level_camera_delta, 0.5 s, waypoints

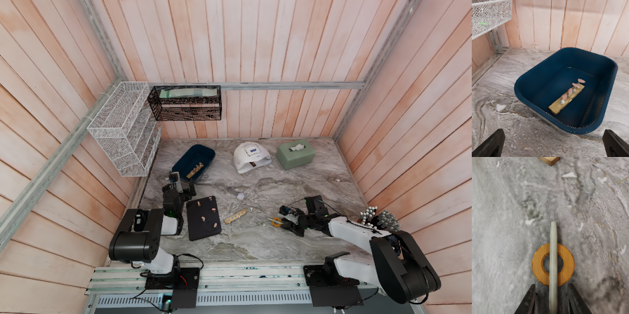R 214 851 318, -63 74 22, 33 0 94, 30. L -260 766 485, -8 24 97, 99 -6 10, 91. Camera 871, 0 77 64, 100 0 0

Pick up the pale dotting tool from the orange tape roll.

R503504500499503498499 L500500500
